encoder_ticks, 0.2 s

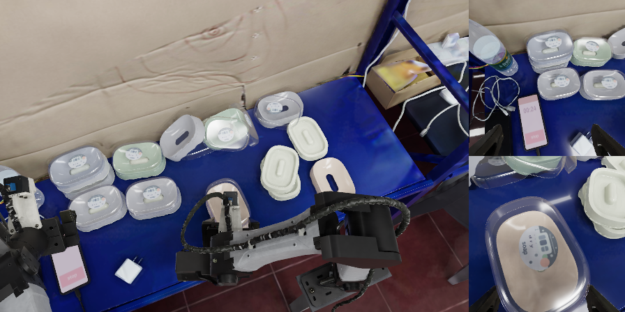R joints 69 98 52 -47 46 93, 207 -49 66, 66 -29 -69, -39 -92 1, 83. L joints 19 64 60 -48 19 22, 297 297 224, 65 -11 -75, -16 -99 0, 91. Camera -41 45 922, 42 -17 -89, -38 -93 0
2834,3164,2641,1516,2572,3104,83,2269,2776,2728,1502,2259,2301,91

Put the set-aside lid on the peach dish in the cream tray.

2834,3165,2640,1526,2569,3105,77,2269,2776,2728,1502,2259,2301,90
